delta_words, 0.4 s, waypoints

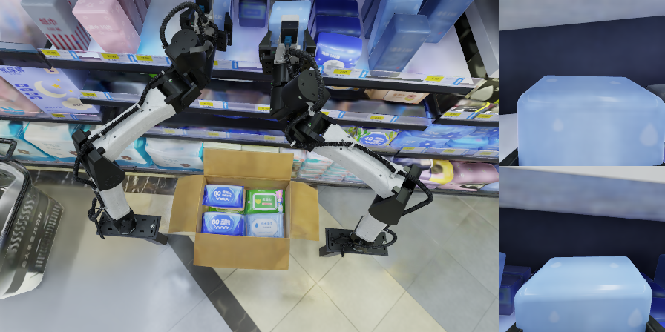R 91 418 502, 7 -25 97, 99 -9 -10, 70. L -89 460 620, 12 -18 98, 99 9 -10, 77. Camera 966, 1 92 39, 100 -2 0

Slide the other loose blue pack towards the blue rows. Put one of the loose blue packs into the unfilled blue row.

R right 63 up 26 near 50 tipaway 4 ccw 1 tipleft 4 close 10 L right 38 up 27 near 33 tipaway 4 ccw 2 tipright 4 close 11
